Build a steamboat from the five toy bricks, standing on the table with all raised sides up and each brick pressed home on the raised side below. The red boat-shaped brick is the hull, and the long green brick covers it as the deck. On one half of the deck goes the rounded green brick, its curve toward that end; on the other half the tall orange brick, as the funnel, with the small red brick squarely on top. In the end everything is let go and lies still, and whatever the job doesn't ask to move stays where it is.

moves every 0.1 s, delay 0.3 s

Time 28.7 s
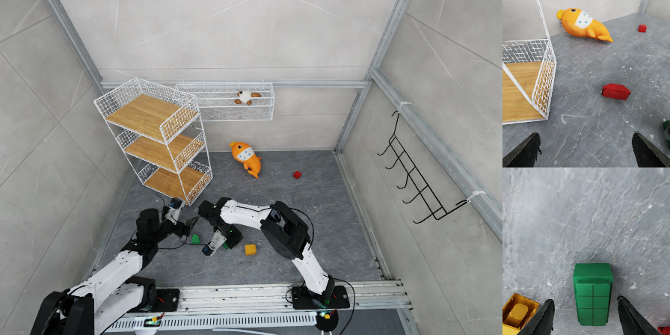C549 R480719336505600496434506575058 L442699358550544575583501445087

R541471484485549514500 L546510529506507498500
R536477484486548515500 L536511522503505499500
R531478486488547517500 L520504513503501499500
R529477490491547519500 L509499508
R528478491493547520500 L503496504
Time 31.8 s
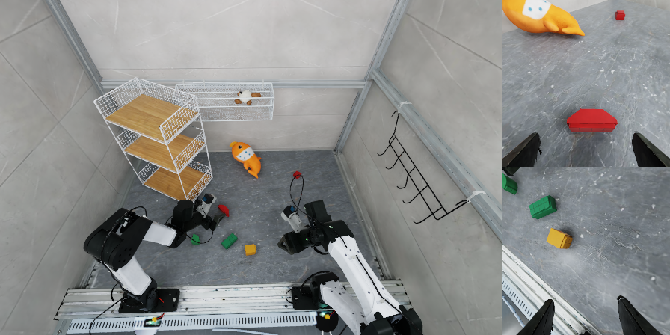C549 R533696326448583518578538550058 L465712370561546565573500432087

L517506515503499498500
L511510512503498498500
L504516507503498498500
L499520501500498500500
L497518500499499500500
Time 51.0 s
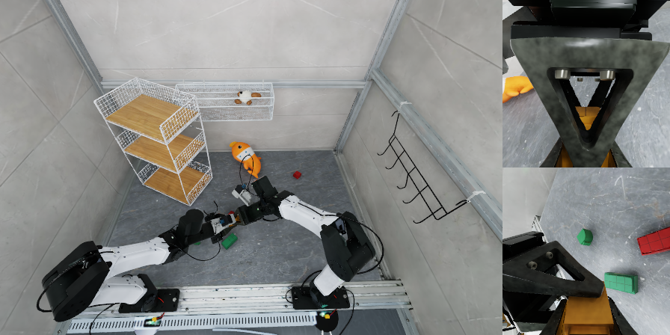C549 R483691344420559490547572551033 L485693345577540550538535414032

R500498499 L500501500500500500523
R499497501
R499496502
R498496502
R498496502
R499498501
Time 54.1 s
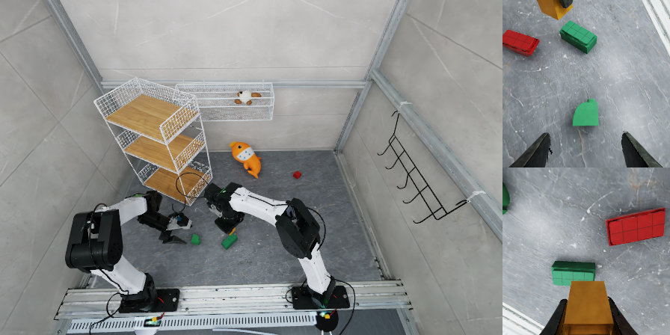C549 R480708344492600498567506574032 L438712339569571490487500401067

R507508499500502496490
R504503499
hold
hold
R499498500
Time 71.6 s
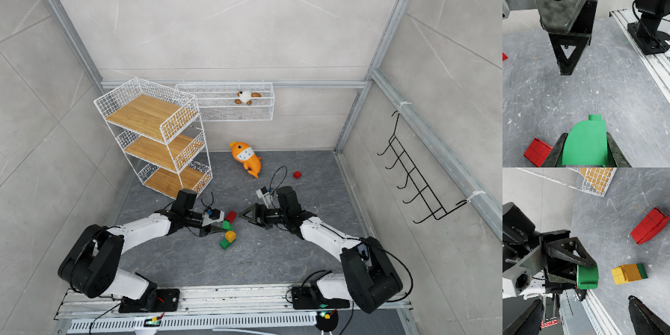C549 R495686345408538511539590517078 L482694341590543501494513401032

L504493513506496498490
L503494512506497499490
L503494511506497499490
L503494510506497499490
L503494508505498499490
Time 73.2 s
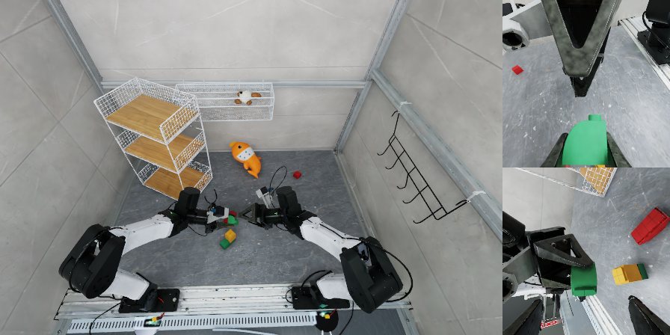C549 R494686345408537511538591517078 L485691345592540507499520402032

R482502504502501505500
R482501505502500503500
R482502505502499502500
R485501504502498501478
R487498505502498501478
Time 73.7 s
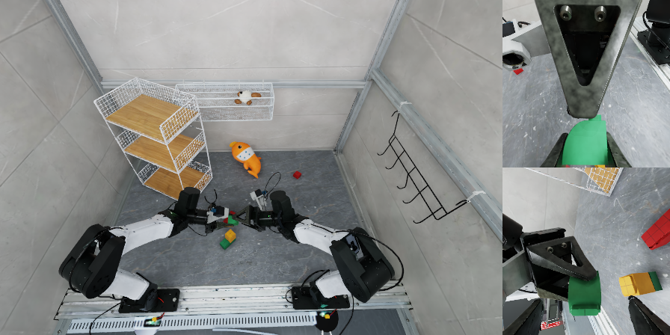C549 R487689344406533511534592517078 L485691345592540507499520402032

R491491507503499502489
R493488508504500503500
R495488507504501503500
R496489507504501502500
R497490506503500502500
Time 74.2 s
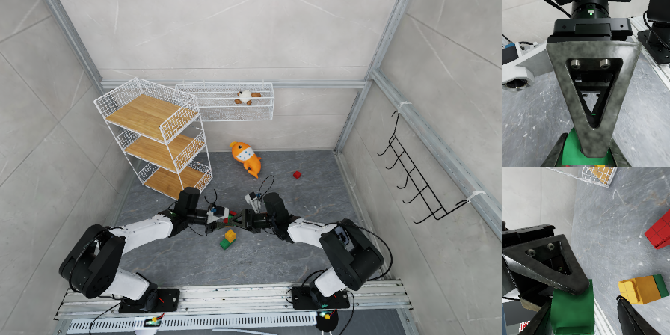C549 R483693343406534508535592516057 L485692345591540507499520402032

R497491506503500502500
R497491505503500502500
R498494504
R500497502
hold
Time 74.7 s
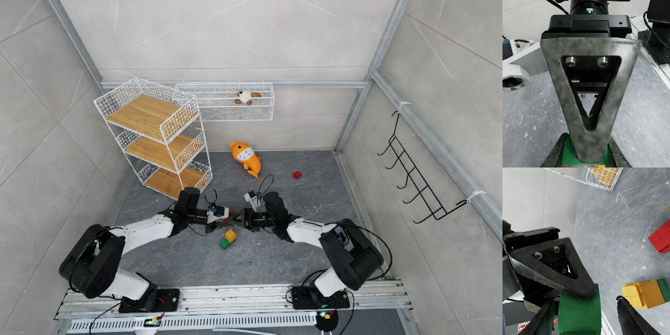C549 R483691345406532509533592518057 L485691345591540507499520402032

hold
hold
R500499501500500500460
R500499500500500500460
R500499500500500500463
R500500500500500500470
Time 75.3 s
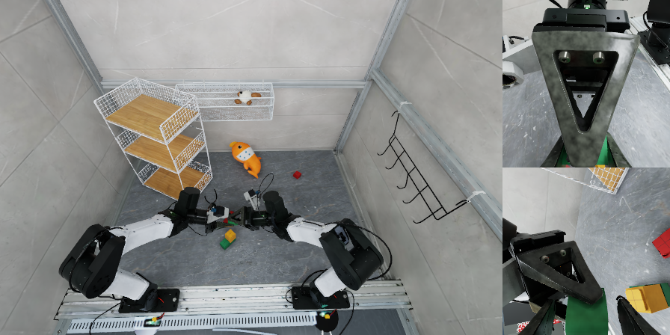C549 R482690345406532509533593519038 L485691345592540507499520402032

R500499500500500500470
R500499500500500500470
L500500500500500500526
L500500500500500500526
L500500500500500500523
hold
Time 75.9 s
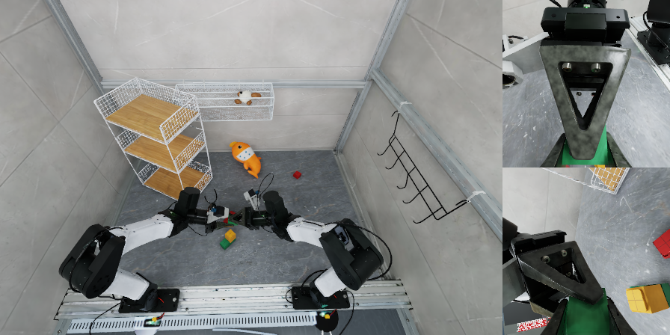C549 R482690345405531509533593519031 L485691345592540507499520402033

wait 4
R514505490498497496490 L492500498498498501500
R527510481497494492490 L484500497497497502500
R529509471499481488490 L472500498495491506500
R524509464502470486490 L462499498494485509500
R511510464503462484490 L450505499492475514500
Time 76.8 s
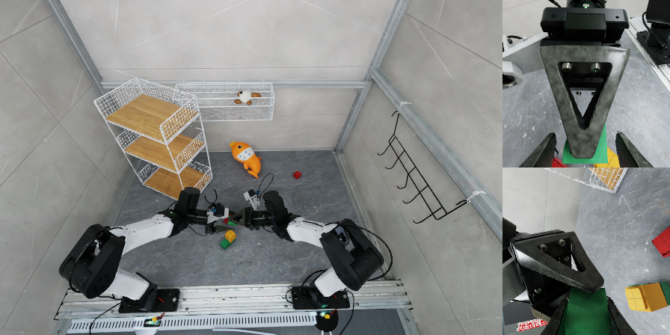C549 R485690344406534508535592519031 L484691344591540506498518402056

R504511466504459484490 L442514499490467519500
R503517466503459483490 L438522500486462521500
R504517466503459482490 L438526501484460521500
R503515465504458482490 L438529501482459520500
R503514468506458482490 L438530500481458519500
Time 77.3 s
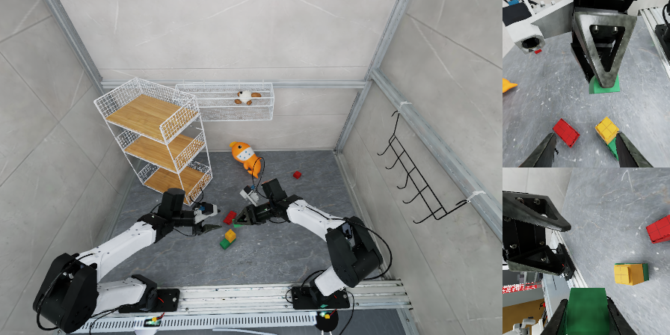C549 R487689342416551481540581543031 L469686344582550528522517404056

R505515472507459481490 L439528498480457518500
R506515474508459480490 L439525498480457517500
R507515476509460480490 L440520498480456514500
R507515477511460480490 L440514500481456512500
R508515479512460480490 L441510500482455510500
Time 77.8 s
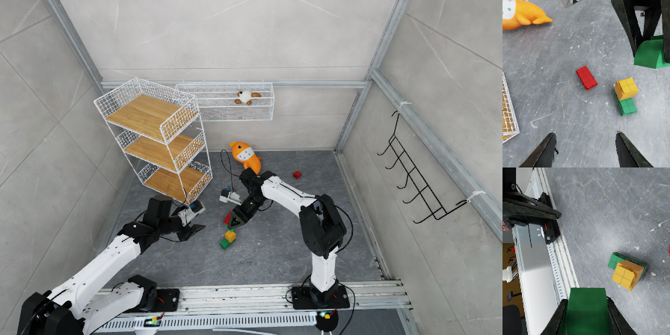C549 R481692338444570456525565572031 L450692344552572547560508421056

R507515481514460480490 L442510499481455509500
R506515484516460481490 L442511499480455506500
R505516486518461482490 L441512499480455505500
R502517489520461485490 L449509500485463503500
R499519493522461487490 L458506501490472503500
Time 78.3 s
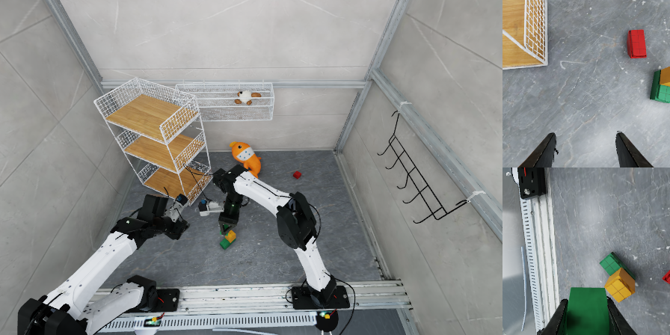C549 R475694335478588458493542591031 L431695345520587546591501458056

R494522496525462490490 L473504499494483502500
R490524500528463492490 L484502498497490503500
R491528501528465495490 L491502498498494503500
R494531501528466497490 L492501498499495503500
R509528498519476496490 L492501499499496503500
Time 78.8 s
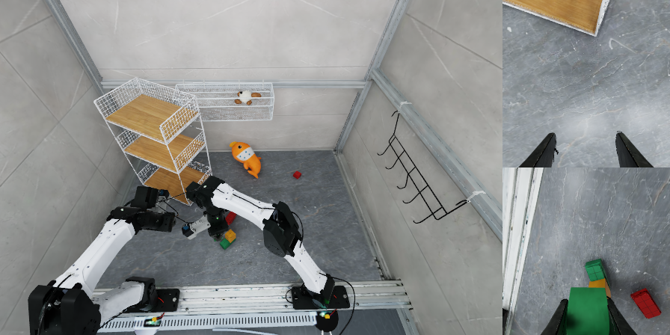C549 R468698332498599485451512586031 L419697346506592538599498489056

R515518497512484498490 L492501499499496503500
R515512503507492499490 L494501499499497502500
R514513506504496498490 L495500499
R511512507502498497490 L497500500
R512512504500498497490 L498500500
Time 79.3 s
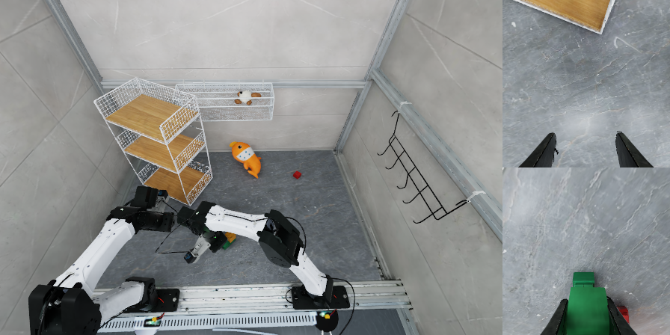C549 R469710329504600506428499569031 L418697345504593537600499492056

R513509502499499496490
R515508500499500495490
R513505498499500495490
R513505497499500495490
R514505497498500495490
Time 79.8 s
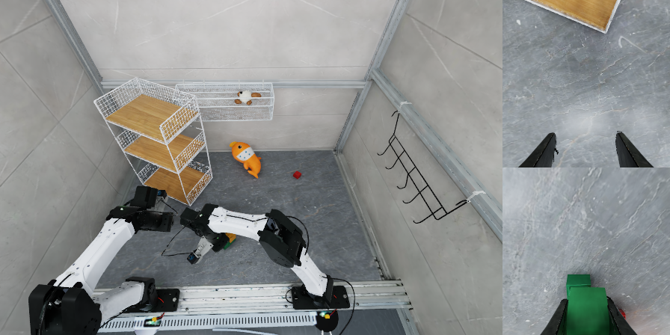C549 R468713331501600508427495568031 L417697345503593537600500493056

R514505496498500494490
R513503497498500495490
R510501498499500496490
R508501498499500497490
R505500499
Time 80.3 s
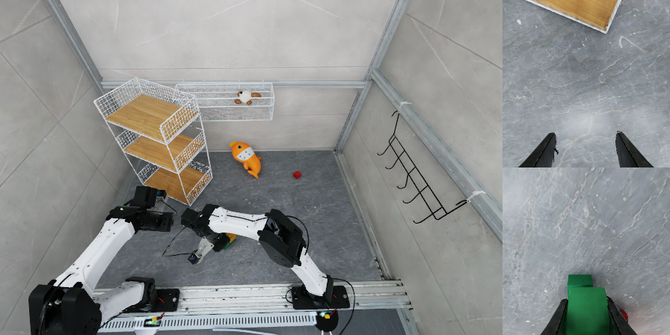C549 R470714331503600508426497568031 L417697345503593537600500493056

R502499499
hold
hold
hold
hold
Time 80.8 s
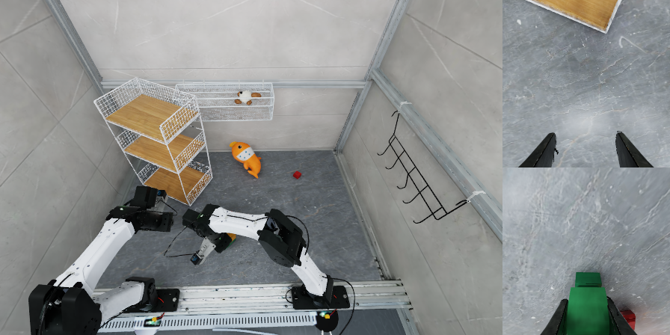C549 R472715330506600507426500568031 L417697345503593537600500493056

R502501503
R504503506500501500490
R505505509
R503504510500501500490
R501504507
R499505506
R500507505
R499506504
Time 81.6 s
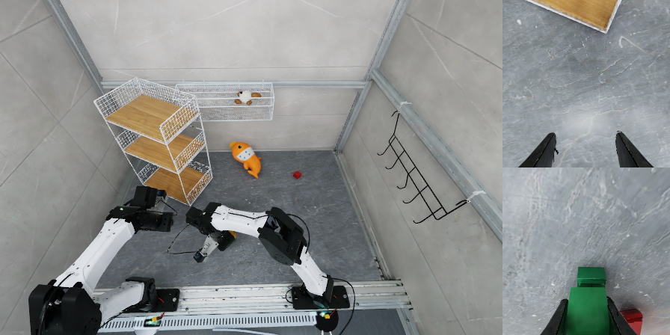C549 R475716333508599506428502569031 L417697345503593537600500493056

R499507504500501501490
R497506504
R497507504
R497508503
R497507502
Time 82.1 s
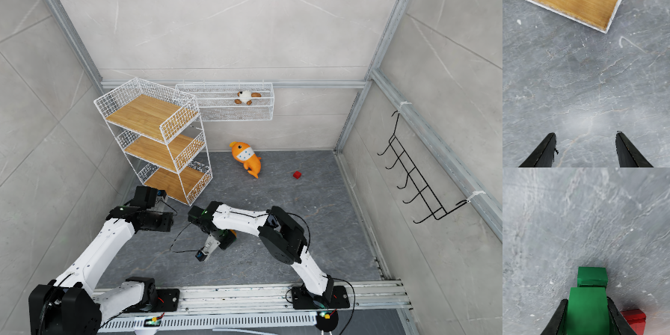C549 R476717334509599506428502569031 L417697345503593537600500493056

R496506501
R496506501
R496505501
R496505501
R497505501
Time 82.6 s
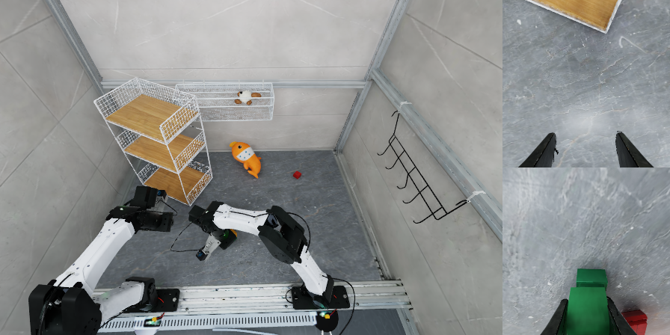C549 R476718334508599506428502569031 L417697345503593537600500493056

R498505500
R499505500
R500505499
R501504499
R501504499
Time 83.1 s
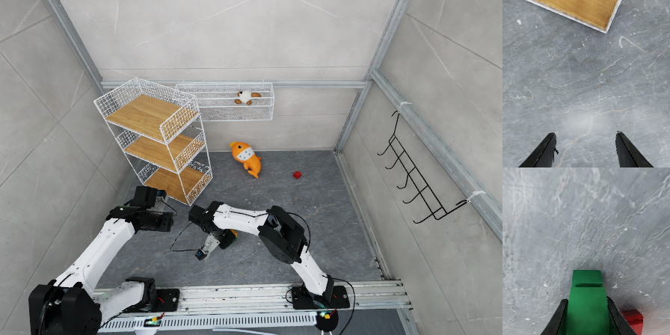C549 R475718335507600507428500569031 L417697345503593537600500493056

R501503499
R501502499
R506505503499501498490
R512508508498503497490
R512509508498502494490
R511510508498500490490
R512511505502499488490
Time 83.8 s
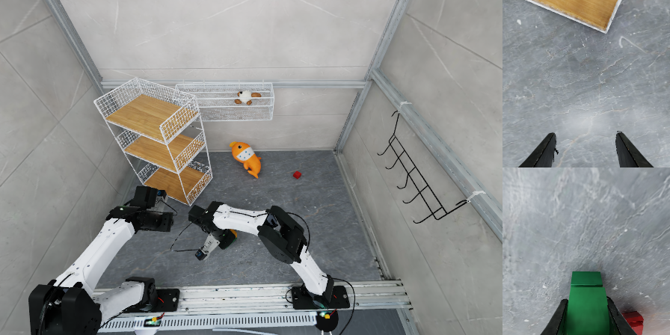C549 R475718335506600506428501569031 L417697345503593537600500493056

R513513503507499488490
R518515503510502492490
R524518503511506494490
R525522502504506496490
R526525500497506495490
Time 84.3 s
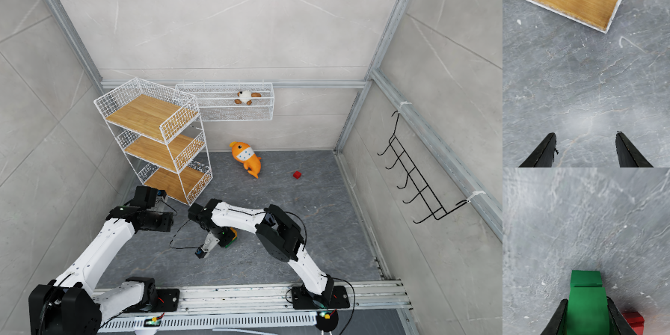C549 R475718336510599507428502569031 L417697345503593537600500493056

R526530500492504490490
R527534499488502486490
R527541495488501482490
R527548492489501479490
R530555485491501479490
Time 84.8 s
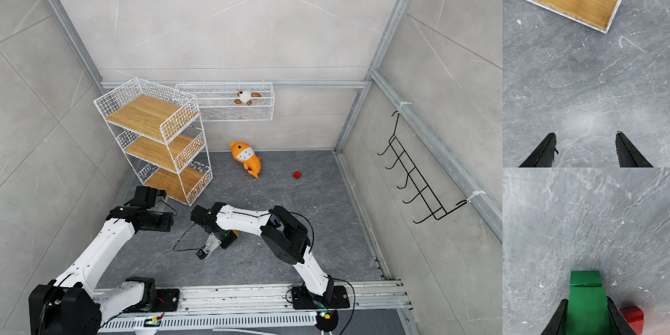C549 R476718336505600508430497571031 L417697345503593537600500493056

R533561478492501479490
R539565471491501481490
R545567466489501481490
R549566470487501482490
R551565471485502481490
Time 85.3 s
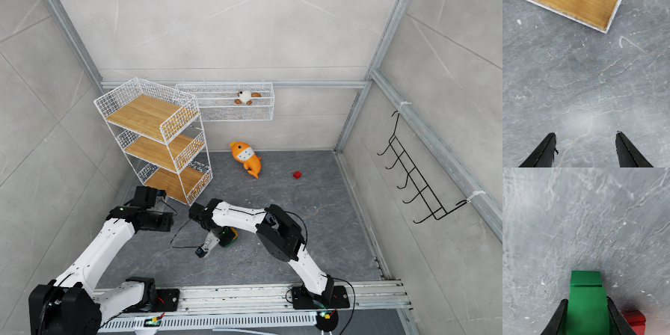C549 R475718336509599506429502571031 L417697345503593537600500493056

R546565474483501479490
R541565477482501478490
R534567477481501478490
R528569477481501479490
R529569473484501480490
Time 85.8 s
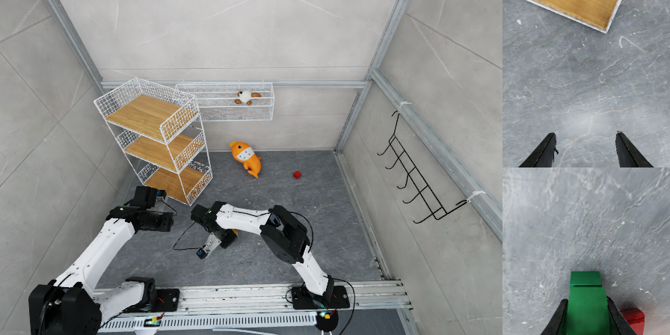C549 R476718336505600508429498571031 L417697345503593537600500493056

R532569468487501480490
R539568465488501482490
R547567463488501482490
R550567465486501483490
R552566467483502482490
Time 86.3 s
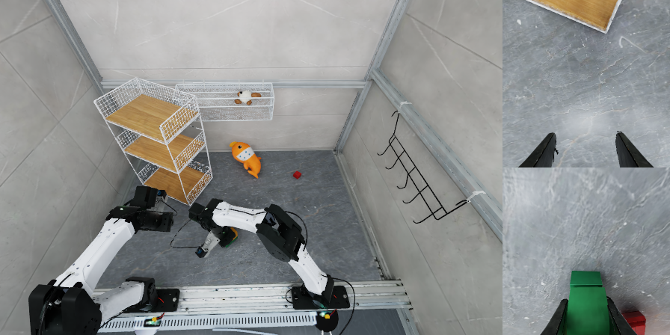C549 R475718336509600505429503571031 L417697345503593537600500493056

R547567472481502480490
R540567474479501479490
R528547481483501484490
R516526487488500491490
R506511492493500497490
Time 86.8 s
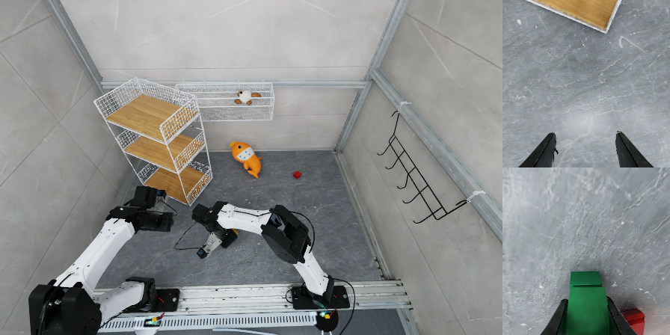C549 R476718336503600507429497571031 L417697345503593537600500493056

R497498497497500502490
R499500496497500501490
R499501496497500501490
R500502496
R500502496
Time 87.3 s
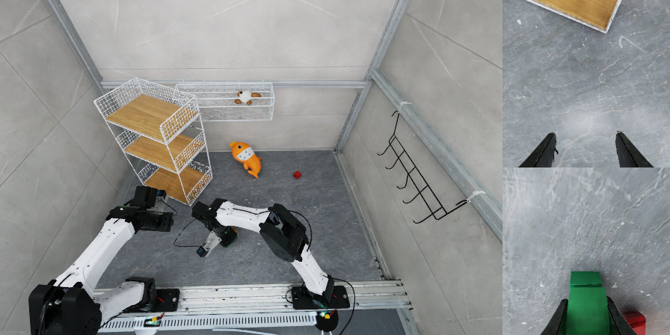C549 R476718336504600503429500571031 L417697345503593537600500493056

R500502496
R500502496
R500502496
R500502496
R509506494501501493490
R518510491504502486490
R521512491504500488490
R525513490503499491490
R527514492496499492490
R528515492490500491490
R527517492488503485490
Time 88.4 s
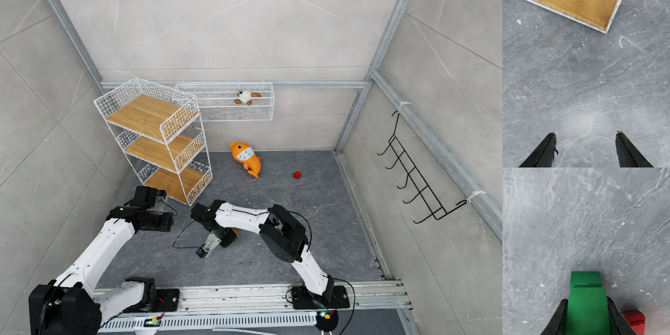C549 R476718336504600507429498570031 L417697345503593537600500493056

R529518494488507480490
R531521493493507476490
R533525491498505475490
R536530489500503479490
R539535487502500481490
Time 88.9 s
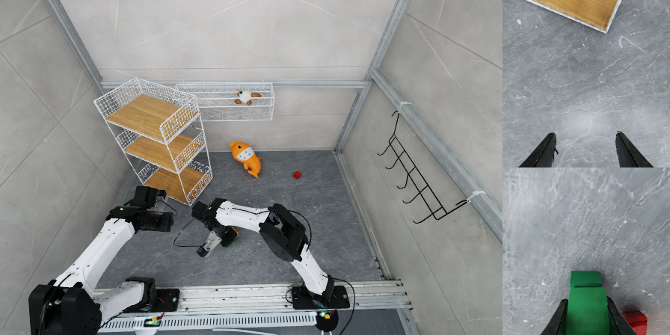C549 R476718337507600501430504571031 L417697345503593537600500493056

R542541485498500484490
R544547482494501485490
R544553482489502483490
R544559481484502481490
R539564482483502479490
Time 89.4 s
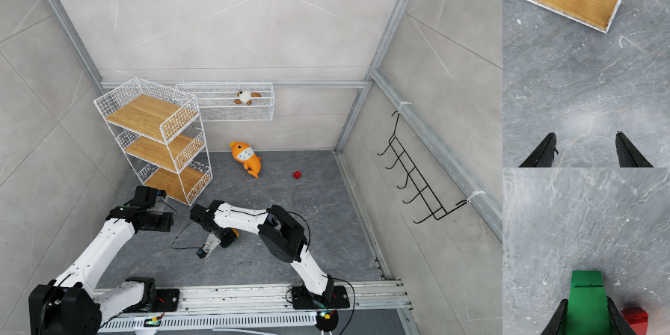C549 R476718336506600508430499572031 L417697345503593537600500493056

R533567482482501478490
R531567481485501477490
R529567479488501478490
R535567475490501480490
R539567472492501481490
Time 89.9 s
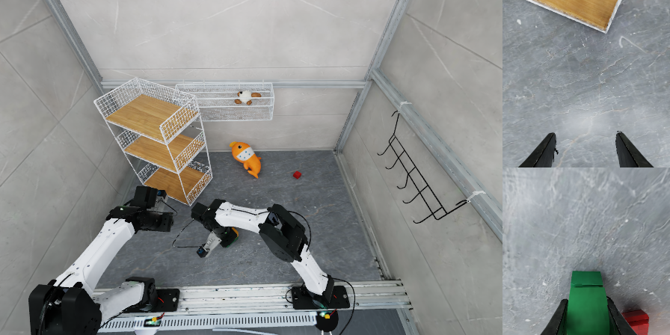C549 R476718336508600503430504571031 L417697345503593537600500493056

R546567469490501482490
R550567467487502483490
R548567471484502483490
R546566474481502481490
R538567477481501479490
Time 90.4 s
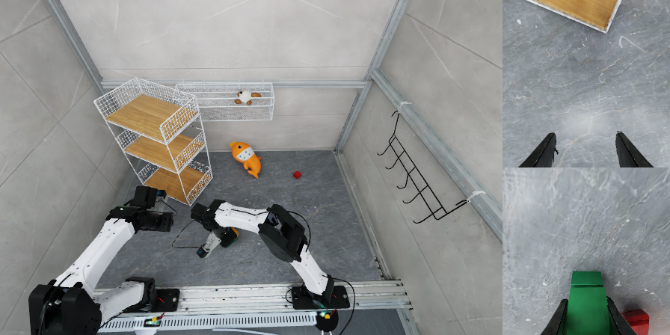C549 R476719336505600506430499572031 L417697345503593537600500493056

R531567480481501479490
R528568479484501478490
R527569476487501478490
R532568471489501480490
R538568467491501481490
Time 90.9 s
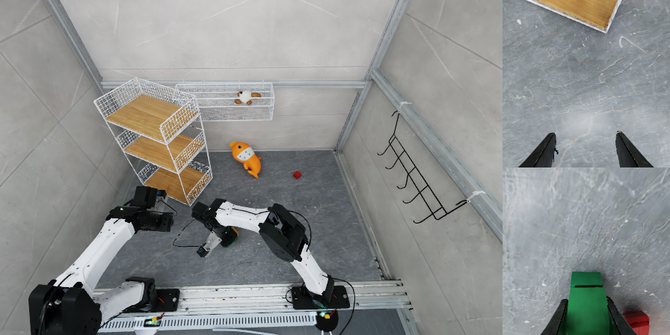C549 R476719336507600502430504571031 L417697345503593537600500493056

R527548478497501487490
R515527489501501493490
R505511497503501496490
R497498504506500500490
R499500503505501499490
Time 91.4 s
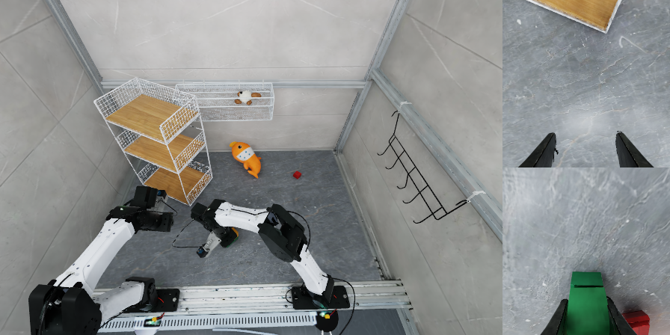C549 R476719336507600505430501572031 L417697345503593537600500493056

R499501502504501499490
R499501501504501499490
R499501501504501499490
R499501501503501499490
R499501502503501500490
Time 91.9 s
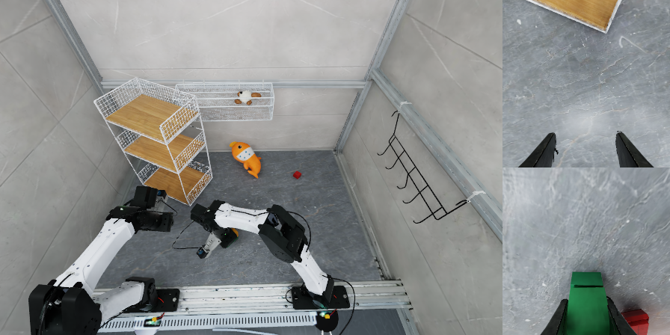C549 R476719336507600506430501571031 L417697345503593537600500493056

R499501502
R499501502
R499501502
R499502502
R499502502
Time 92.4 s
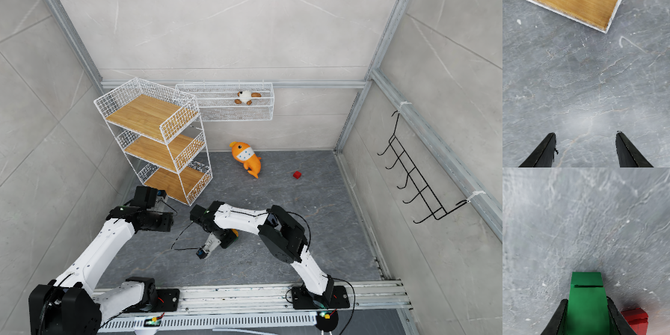C549 R476719336508599508430500572031 L417697345503593537600500493056

R506516495497502497490
R513530488492503494490
R525543479489503492490
R537556471485503489490
R545564470480504487490
R554573468473504482490
R543570472472503480490
